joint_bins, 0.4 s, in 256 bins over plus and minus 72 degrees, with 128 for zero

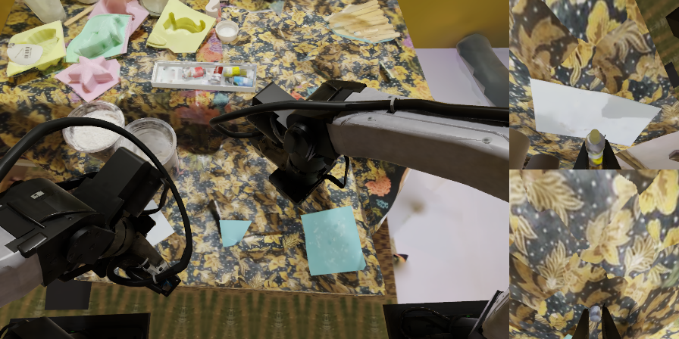R joints 44 116 80 -56 1 1, 259 -56 16, -2 -1 -100, 69 -72 0, 9. L joints -34 71 38 -54 -13 98, 176 239 44, 17 15 -97, -75 66 -3, 10. Camera 71 40 562, 39 -3 -92, -3 -100 2

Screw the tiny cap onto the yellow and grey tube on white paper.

128 120 127 130 128 128 11 109 148 143 119 130 83 16
